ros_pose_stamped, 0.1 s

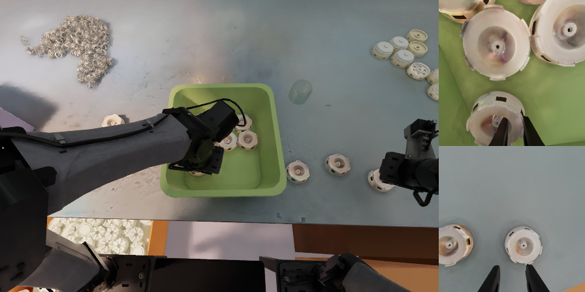R 243 -429 83, 36 -23 -90, -31 -94 11, 30. L 269 36 33, 16 -2 -99, -19 -98 -1, 18. Camera 63 -16 578, 43 2 -90, 3 -100 -1
right_pose: {position: {x: 0.2432, y: -0.4294, z: 0.0827}, orientation: {x: 0.965, y: -0.144, z: 0.199, w: 0.089}}
right_gripper: {position: 0.0298}
left_pose: {position: {x: 0.2694, y: 0.0357, z: 0.0332}, orientation: {x: 0.992, y: -0.096, z: 0.081, w: 0.001}}
left_gripper: {position: 0.0182}

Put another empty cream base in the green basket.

right_pose: {position: {x: 0.2529, y: -0.4407, z: 0.0605}, orientation: {x: 0.974, y: -0.135, z: 0.175, w: 0.050}}
right_gripper: {position: 0.0303}
left_pose: {position: {x: 0.2729, y: 0.0321, z: 0.0379}, orientation: {x: 0.991, y: -0.104, z: 0.085, w: 0.007}}
left_gripper: {position: 0.0039}
